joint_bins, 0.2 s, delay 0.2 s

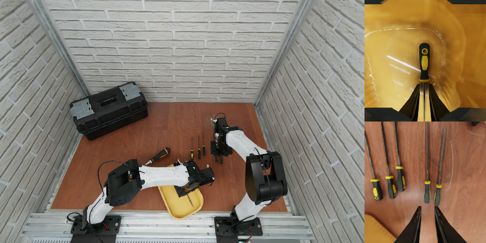R joints 11 95 64 -49 2 11, 321 -249 66, 16 0 -99, -1 -100 0, 24. L joints -72 127 95 -61 -11 -99, 158 -74 16, 15 10 -98, 46 -89 -2, 18. Camera -112 -55 888, 62 -1 -79, 1 -100 1

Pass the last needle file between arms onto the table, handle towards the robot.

128 128 128 128 128 128 111 128 128 128 128 128 128 0
